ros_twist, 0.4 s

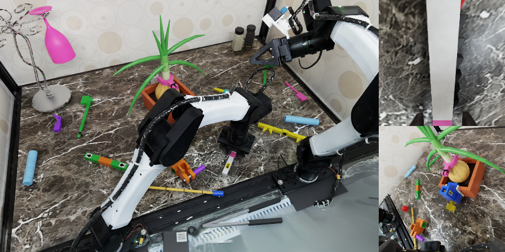R 265 -220 282, 40 80 -45, 60 -60 -54, 94. L 138 -121 20, 0 -1 -100, -72 -70 1, 38. Camera -237 166 730, 59 -21 -78, -34 -94 0

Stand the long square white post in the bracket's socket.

right_twist: {linear: {x: 0.000, y: -0.001, z: -0.001}, angular: {x: -0.01, y: 0.00, z: 0.00}}
right_gripper: {position: 0.095}
left_twist: {linear: {x: -0.001, y: 0.001, z: 0.000}, angular: {x: 0.01, y: -0.02, z: 0.00}}
left_gripper: {position: 0.024}
